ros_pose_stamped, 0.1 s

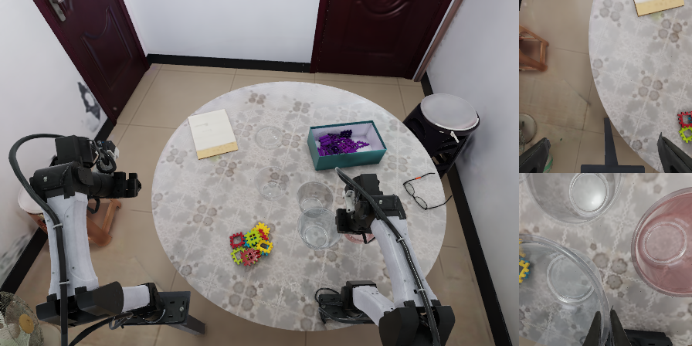R 202 -285 171, 23 13 -96, -4 -99 -14, 6. L 271 356 319, 47 -1 -88, 3 -100 3, 92. Camera -136 -34 980, 56 0 -83, -2 -100 -2
right_pose: {position: {x: 0.2018, y: -0.2851, z: 0.1714}, orientation: {x: -0.991, y: 0.030, z: -0.114, w: 0.070}}
right_gripper: {position: 0.0062}
left_pose: {position: {x: 0.2714, y: 0.3559, z: 0.3189}, orientation: {x: 0.970, y: 0.016, z: 0.244, w: 0.011}}
left_gripper: {position: 0.0918}

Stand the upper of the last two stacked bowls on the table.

right_pose: {position: {x: 0.1801, y: -0.2838, z: 0.1395}, orientation: {x: -0.990, y: 0.034, z: -0.116, w: 0.069}}
right_gripper: {position: 0.0000}
left_pose: {position: {x: 0.2715, y: 0.3559, z: 0.3191}, orientation: {x: 0.970, y: 0.016, z: 0.244, w: 0.011}}
